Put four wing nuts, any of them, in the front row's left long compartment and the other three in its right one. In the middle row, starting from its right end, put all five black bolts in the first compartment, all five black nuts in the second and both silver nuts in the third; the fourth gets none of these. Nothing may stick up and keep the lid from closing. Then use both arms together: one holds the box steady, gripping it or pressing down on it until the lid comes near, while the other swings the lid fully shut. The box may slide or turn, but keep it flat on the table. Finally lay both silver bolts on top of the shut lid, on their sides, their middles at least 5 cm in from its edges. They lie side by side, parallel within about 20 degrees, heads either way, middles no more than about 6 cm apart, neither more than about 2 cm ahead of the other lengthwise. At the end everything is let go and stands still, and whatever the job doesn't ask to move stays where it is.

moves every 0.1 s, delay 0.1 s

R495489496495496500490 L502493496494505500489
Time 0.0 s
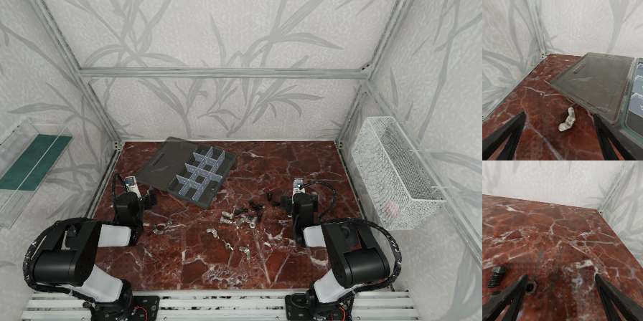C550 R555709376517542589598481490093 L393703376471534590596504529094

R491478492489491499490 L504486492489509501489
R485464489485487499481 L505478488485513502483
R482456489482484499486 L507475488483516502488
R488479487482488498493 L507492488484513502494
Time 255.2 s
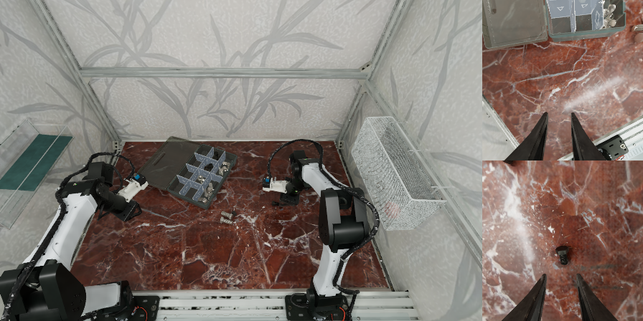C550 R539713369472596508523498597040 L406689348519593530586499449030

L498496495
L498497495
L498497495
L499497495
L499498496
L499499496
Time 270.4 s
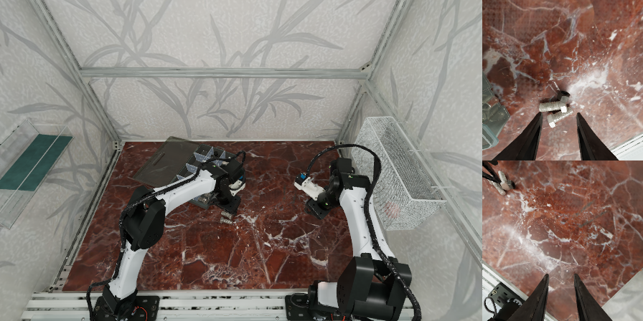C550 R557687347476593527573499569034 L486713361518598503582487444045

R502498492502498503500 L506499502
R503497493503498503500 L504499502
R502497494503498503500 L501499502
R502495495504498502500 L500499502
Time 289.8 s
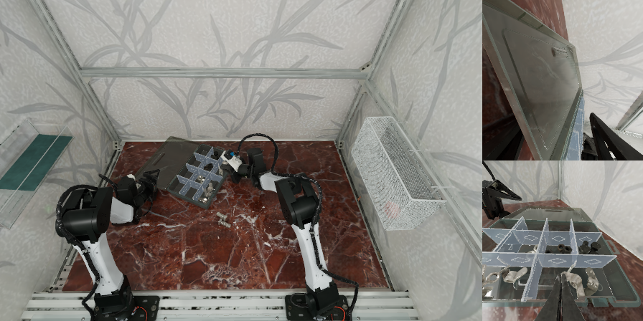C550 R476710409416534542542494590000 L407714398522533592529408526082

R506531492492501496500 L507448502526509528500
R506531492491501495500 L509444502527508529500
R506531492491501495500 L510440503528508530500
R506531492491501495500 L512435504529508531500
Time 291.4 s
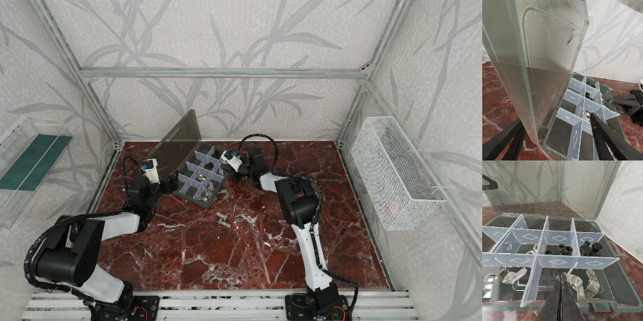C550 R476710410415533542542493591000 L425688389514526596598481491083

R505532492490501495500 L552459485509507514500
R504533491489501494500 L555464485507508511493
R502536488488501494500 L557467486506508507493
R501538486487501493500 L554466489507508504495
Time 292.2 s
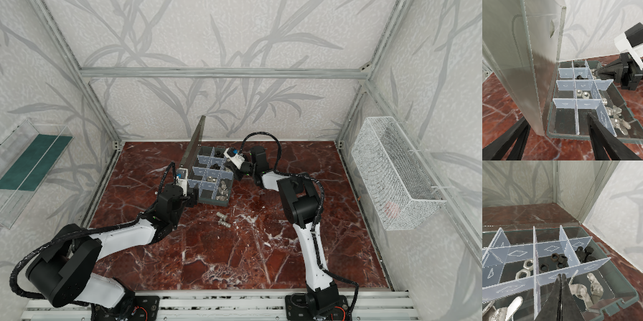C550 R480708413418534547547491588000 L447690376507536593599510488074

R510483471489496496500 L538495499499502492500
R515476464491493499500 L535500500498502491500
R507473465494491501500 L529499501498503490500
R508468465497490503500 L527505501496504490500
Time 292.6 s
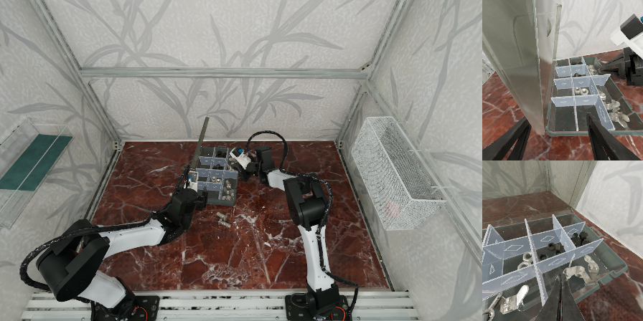C550 R490709410424544547551497586000 L454692374504537593599513490073

R511465464499489504500 L525510500494503490500
R511464465500490505500 L525511500494504491500
R511464463499491503514 L526518499491504491500
R509465461498492501507 L524525498489503492500
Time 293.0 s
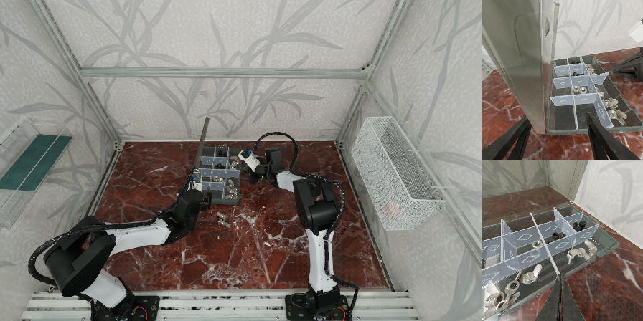C550 R497708402423547543549502587003 L457695374505540592599511490072

R519462466500497497508 L519520500491501493500
R528458471502500496500 L516522497491501494500
R533459472502502494500 L514526496490501495500
R528465484503502496500 L511524495490502496500
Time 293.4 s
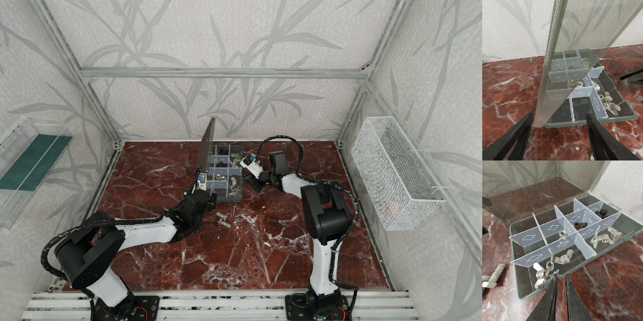C550 R502704389425554537548506588011 L460698375505542591599507492072

R529471483502503494507 L510525495490502497500
R531475480501504493507 L510524495490502497500
R537475474500505491500 L511523496490501497500
R530472482502504493500 L510521495491501498500
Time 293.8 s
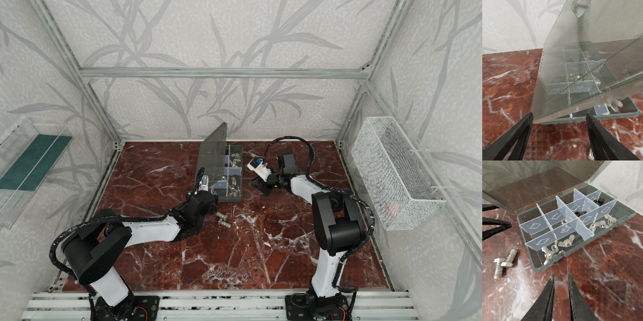C550 R511702382430562536551508586017 L462702375504547588600506492072

R530472482502504493508 L507521495492501498500
R532477478500504492508 L504522495494501499500
R538479473499505490500 L502523496495501499500
R531478480501504492500 L501521496495500499500
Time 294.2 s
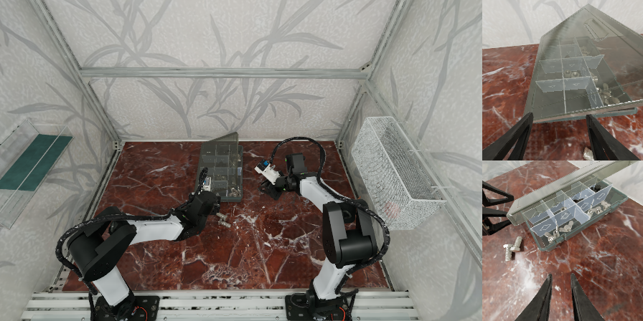C550 R520699376437569536556507583024 L463704374505549587599506491072

R530478479501504492507 L501524496494500498500
R532481475499504491507 L501527496494501498500
R538481470498505490500 L501531496494501497500
R530481477500504492500 L502531494493501497500
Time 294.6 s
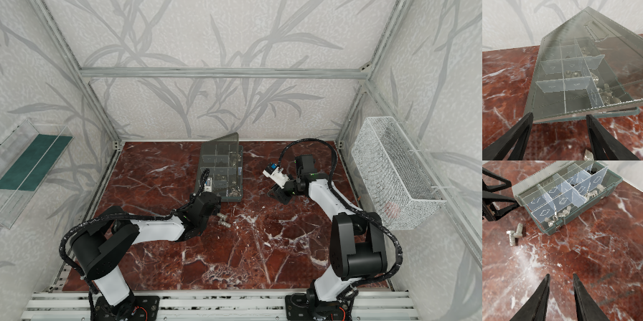C550 R529697369445576535560506580031 L464704375504546589599507492072

R530482476500504492500 L501533493492502497500
R531484473498504491500 L500535492490502497500
R537484469497505490500 L500537492490502497500
R529483476499503492500 L500537491489502497500
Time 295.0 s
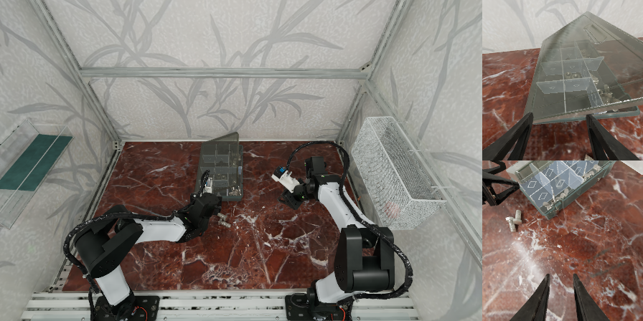C550 R538695361453582534564505576031 L464704375504544590600507493072

R529484474499503492500 L500537491489502497500
R531484472498503491500 L500538490488503498500
R536483469497504490500 L499538490488503498500
R537482467497504489500 L499525489487503498500
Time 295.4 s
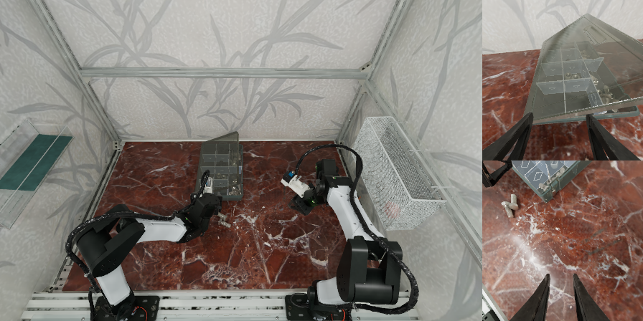C550 R547694354461587530568505573031 L464704376504543590600506493072

R537482466497504488500 L499513489487503498500
R532482471498503490500 L499498489487503498500
R527481476500502491500 L499484489488502498500
R517483486501500494500 L499484492492501498500
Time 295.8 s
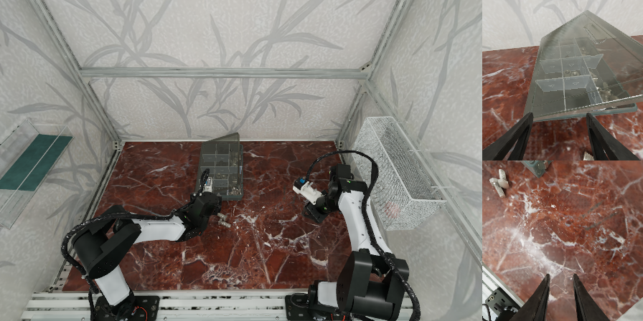C550 R557693345470592525572504569031 L464705373506551586599506490072

R509483493503499495500 L504479487494501498500
R505483498505499497500 L509480479493502498500
R504483501506500497500 L513485471487505499500
R504482502506500498500 L518488467483507499500
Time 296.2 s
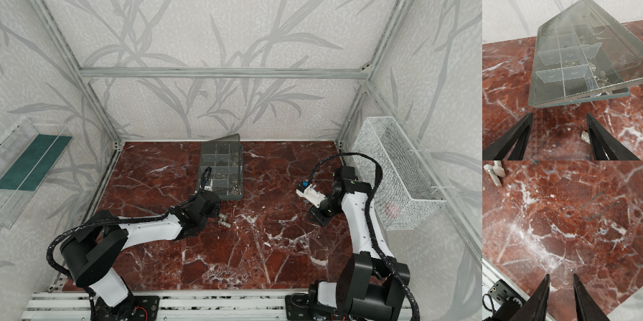C550 R558693343472593523572504569031 L466703367507559580599508486072

R504482502507500498500 L516494466479508500500
R503482502507500498500 L514501465477508501500
R503482503507500498500 L513506463475509502500
R503482503507500498500 L513507464475509502500
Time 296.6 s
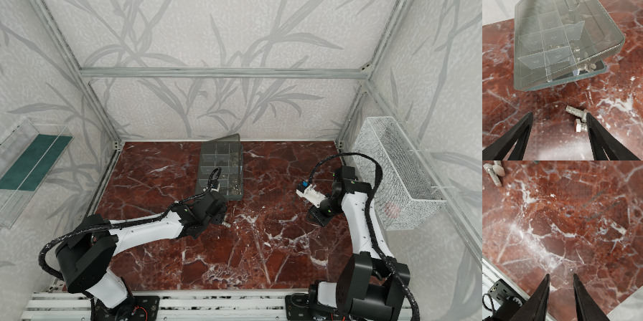C550 R558693343473593523572504569031 L471704358512575565597506475072

R503483503507500498500 L510504473481506501500
R503483503506500498500 L509509477483505502500
R503483502506500498500 L508513479485504502500
R503483502506500498500 L509512482486504502500
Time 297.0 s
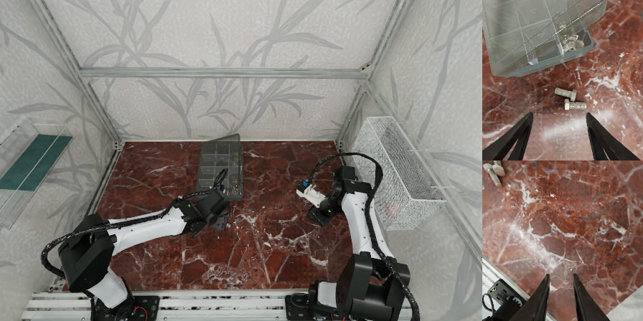C550 R559693343473593523572504569031 L474706351514586549594503467072

R503482503507500498500 L509508485488503501500
R503483503507500498500 L508502490492502499500
R503482503507500498500 L507502494495501499500
R503483503507500498500 L506502497497500499500
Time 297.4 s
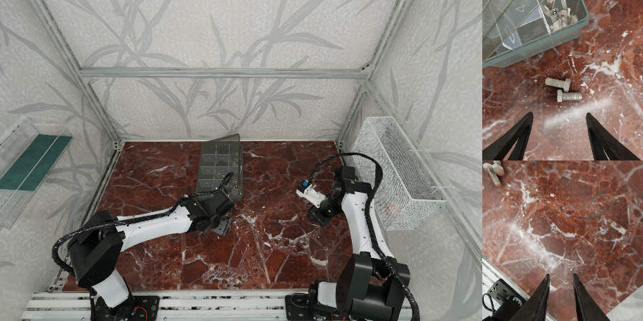C550 R559693343473593523572504569031 L476710347515590540593502463072

R503483503506500498500 L506504499
R503483502506500499500 L507504500498499499500
R503483502506500499500 L507504501
R503482503507500499500 L507502502
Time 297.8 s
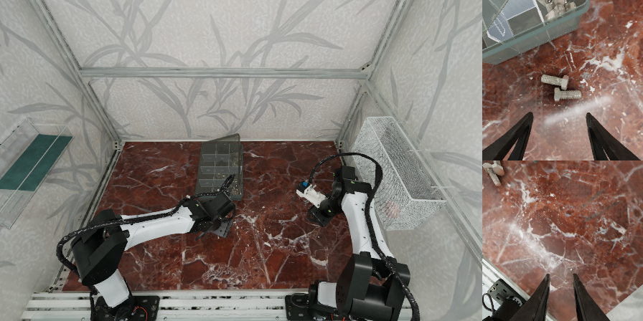C550 R559693343473593523572504569031 L476713346513592538592502462072

R503482503507500499500 L507498503500499497500
R503482503507500499500 L507496504500499497500
R503482503507500499500 L507495504500499497500
R503482503507500499500 L507495504501499497500
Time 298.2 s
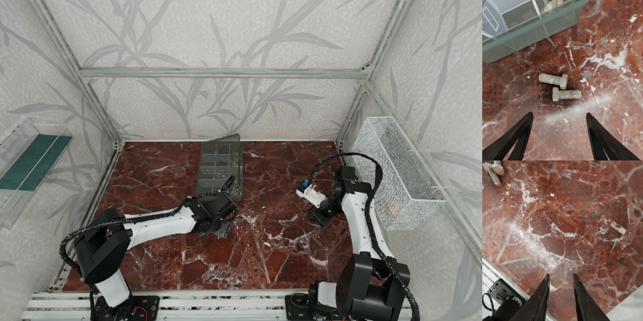C550 R559692343473593524572503569031 L476714346513592537592502462072

R502484503506500499500 L506494504501498497500
R500490502504500499500 L506494505501498497500
R499497500 L506494505501498497500
L506494505501498497500
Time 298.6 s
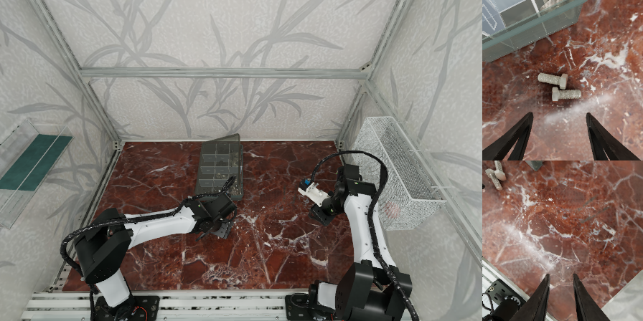C550 R559688343474592528572499569031 L476714346513592536592502462072

L506494505501498497500
L506494505501498497500
L506495504501499497500
L504496503
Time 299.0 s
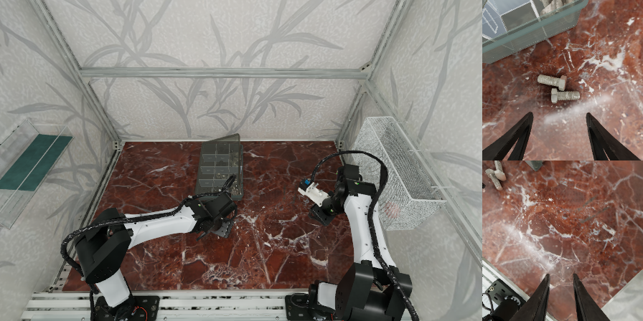C550 R559688343474592528572499569031 L477713347514592537593501462072

L502498501
hold
hold
L501499501
L501499501
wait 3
R491499513503496504500 L497492505505501504500
R483498525507492508500 L494484509510503508500
R478497533509491511500 L492480511513504510500
R472498540510487513495 L494478510516506512493
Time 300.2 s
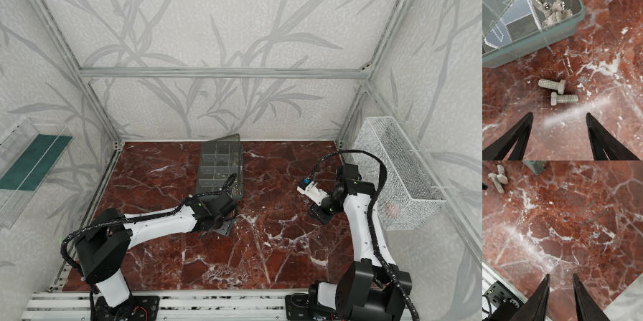C550 R557689346470591529570500571031 L478711349513590542592504462072

R468496543511484514500 L495476509518508512493
R469495541511484513500 L497474508518508511500
R468496541511483515500 L498471509520508511500
R467496541511482516500 L499468511523508511500
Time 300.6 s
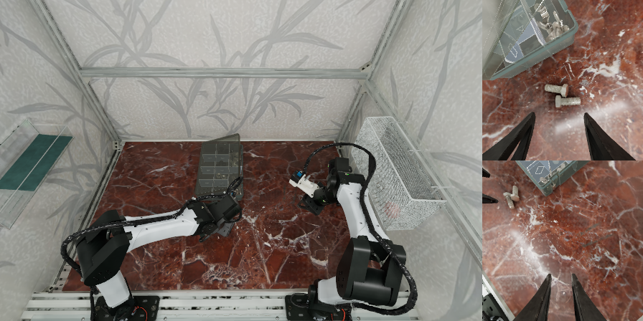C550 R550691356456585530560504580027 L478707350508585552588519456066

R471495536510485515500 L499471510520507509500
R469496536510484516491 L498472510521508510495
R467495536510482517491 L496473511523508511495
R472494531509485515500 L495477508519506510500
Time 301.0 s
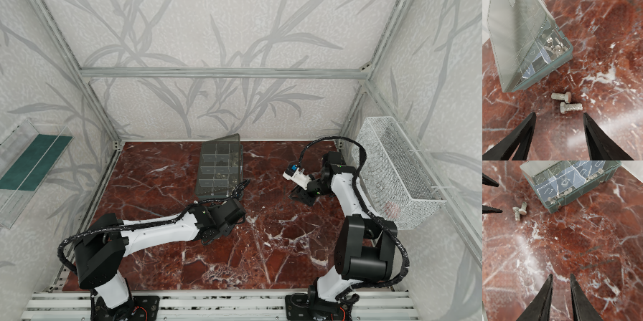C550 R543692367441576527549506587018 L480701352507575566582533453062

R470496531509484516500 L497476509521507511500
R468496531509483517500 L499474512523507511500
R472495527509485515500 L497477510519506510500
R470498526507484517492 L499475512521506510495
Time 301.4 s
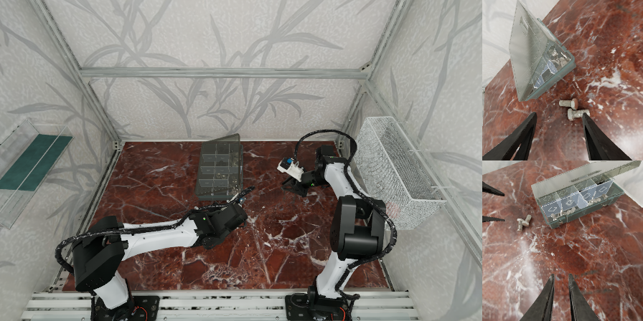C550 R536694377429567523536506593018 L482698354506565576574549453062

R467498525505483519492 L501472514523507510495
R464498533505482520494 L501473514525508511495
R463502532504482520500 L502471514526508511500
R470500520502486517500 L502472512522506508500
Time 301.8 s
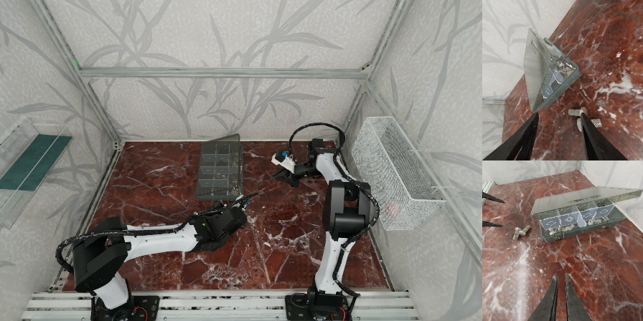C550 R528695388418555515521504598007 L483695357508551586563564456056

R471499519503488517500 L502472512522505507500
R470498521503489516500 L502473512523505507500
R472499521503490515500 L501478510520504507500
R470505521503491513494 L500483510519504508500
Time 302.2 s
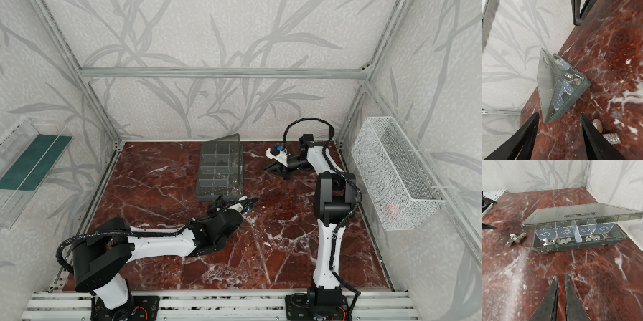C550 R521696398411545509510499599007 L484691360512535593555575464056

R469508521503492511494 L499489510518504509500
R471507522503494510500 L496494509516504509500
R466509516502496508500 L497496511517505511500
R462511511500498506500 L498495515519506511500
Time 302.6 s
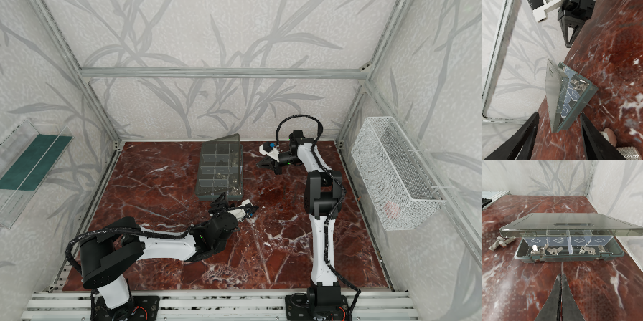C550 R513700405408540506504495600000 L486691361515524596545585472056

R459512506499499505500 L498500518520507512500
R458516502498499504500 L498504518520507513500
R463521497497499503500 L500501520516506508500
R469520497498499503500 L501496521513504504500
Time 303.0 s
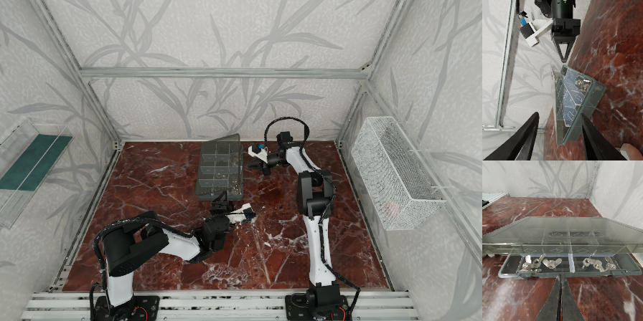C550 R500704405408538504503496600000 L485698367518514597529594481056

R480522499 L502488515510503499500
R488522501499499502500 L503483509508502497500
R494520501 L503483503506502496500
R495522500 L502486502505501497500
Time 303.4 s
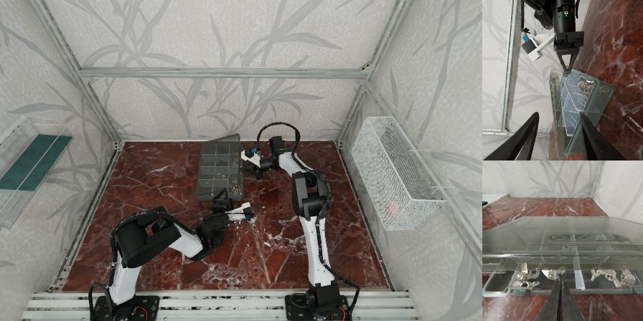C550 R496708404407537503502497600000 L485698371519509598527595486056

R495523499 L501489502504501497500
R495524497 L501490502504501497500
R495524496497499500500 L501490502503501498500
R495524495496499500500 L500491502503500498500
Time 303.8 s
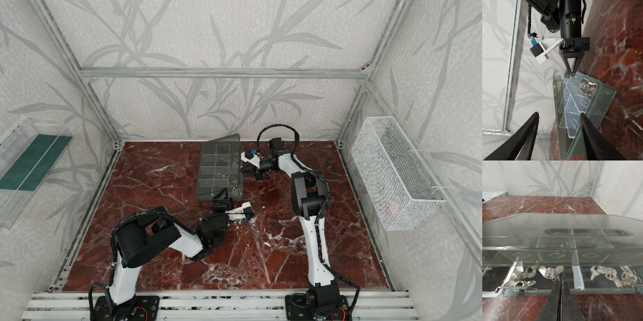C550 R496710405407536504502495600000 L485697371520508598528595487056

R495526495496499500500 L500492502503500498500
R495529494495499500500 L500492502503500498500
R496531493495499500500 L500492502503500498500
R496531493494499499500 L500492502503500498500
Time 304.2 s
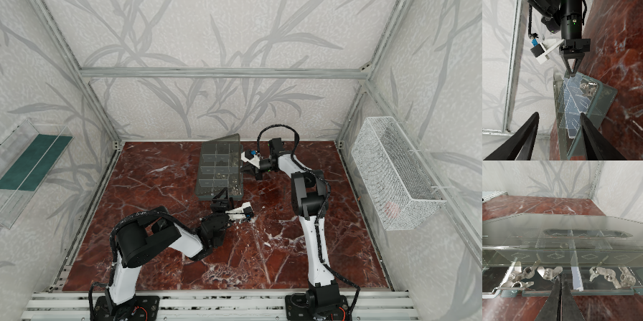C550 R495710405406534504502493600000 L485697371520508598527595487056

R496531493494499498500 L500492502503500498500
R497532493493499498500 L500493502502500498500
R497532493493499498500 L499496501
R497532493493499498500 L499498501
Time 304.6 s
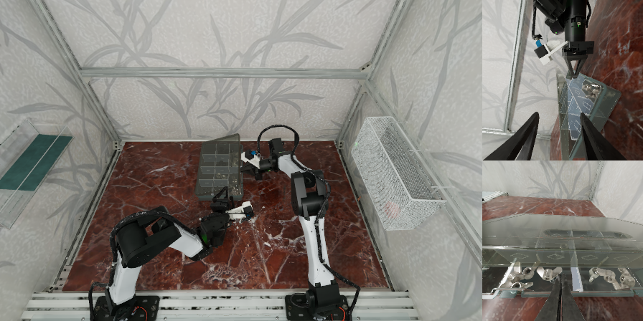C550 R495710405406534504502493600000 L486695371520506598529595489056

R497531493493500497500 L499499501
R497532493493500497500
R498531493493500496500
R498531493493500496500
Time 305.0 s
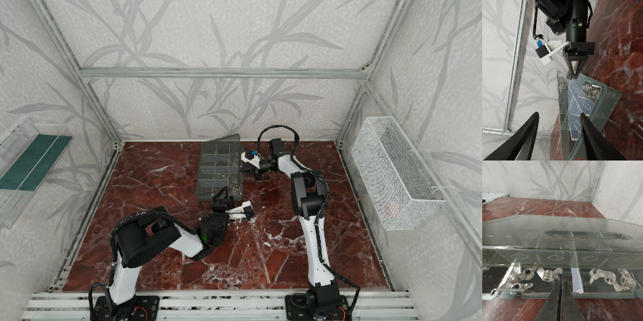C550 R495710405405532504501492600000 L486695371520506598529595489056

R498531493493500496500
R498536492493500496500 L501499509
R498540490493500496500 L503499516
R498545489493500496500 L505500522
R499550488492501495500 L506503524
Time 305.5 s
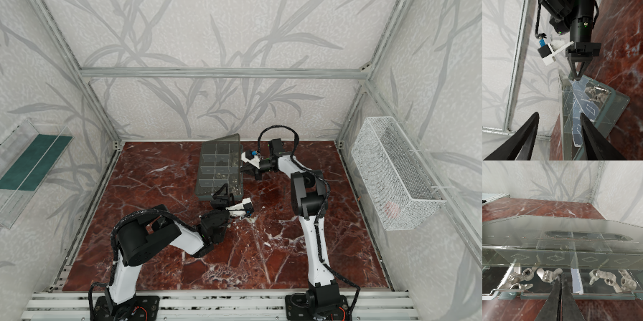C550 R495710405405530503500491600000 L486693376519503598532594491056

R499554487491501494500 L506507523498501501500
R499557486490502492500 L506508523497501501500
R499557486489502491500 L501501515495501498500
R500557486489503490500 L495494508494501496500
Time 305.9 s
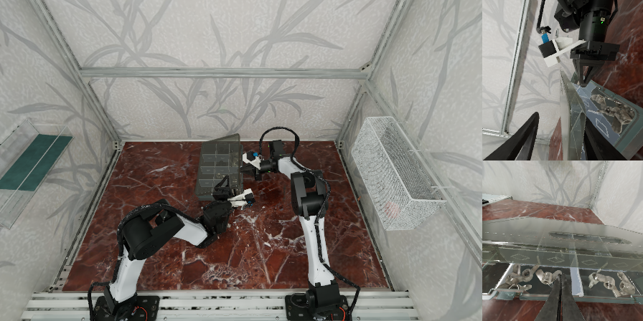C550 R494710405403525502499487599000 L487692383518502598533594492056

R500557486488503489500 L491489502493500491500
R500558487487503488500 L488479500494499487500
R500558487486504487500 L484474498494498482500
R500558487486504487500 L480473497493497479500
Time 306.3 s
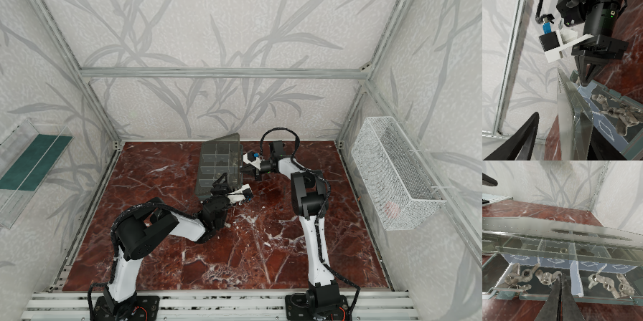C550 R494710405403524502499486599000 L484691385518508598540591486056

R500558487486504487500 L475472497493496476500
R499558487486504487500 L471472497492495473500
R500558487486504487500 L468474497492494472500
R500558487486504487500 L466476497492493471500
